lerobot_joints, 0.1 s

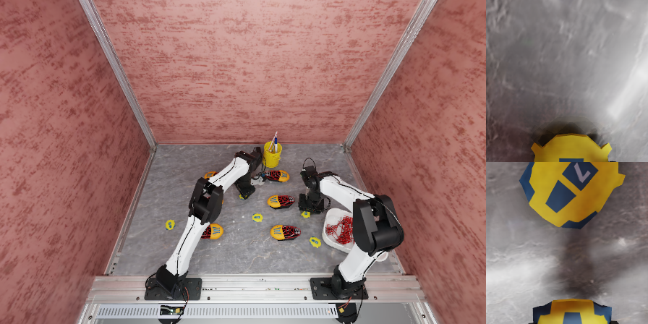R joints 13 101 66 -57 -1 26, 292 -236 39, -2 0 -100, -24 -97 1, 40. L joints -32 144 129 -78 0 29, 392 45 20, -6 3 -100, -89 -46 4, 40. Camera -113 59 888, 63 -1 -77, 0 -100 1
{"right_j1.pos": 12.6, "right_j2.pos": 100.9, "right_j3.pos": 66.1, "right_j4.pos": -56.5, "right_j5.pos": -1.3, "right_j6.pos": 26.4, "right_grip.pos": 43, "left_j1.pos": -32.3, "left_j2.pos": 143.8, "left_j3.pos": 128.8, "left_j4.pos": -78.0, "left_j5.pos": -0.1, "left_j6.pos": 29.2, "left_grip.pos": 43}

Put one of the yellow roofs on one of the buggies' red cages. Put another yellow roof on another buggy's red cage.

{"right_j1.pos": 14.6, "right_j2.pos": 100.3, "right_j3.pos": 72.7, "right_j4.pos": -63.0, "right_j5.pos": -1.4, "right_j6.pos": 42.3, "right_grip.pos": 39, "left_j1.pos": -29.2, "left_j2.pos": 132.5, "left_j3.pos": 122.2, "left_j4.pos": -79.8, "left_j5.pos": -0.5, "left_j6.pos": 36.8, "left_grip.pos": 40}
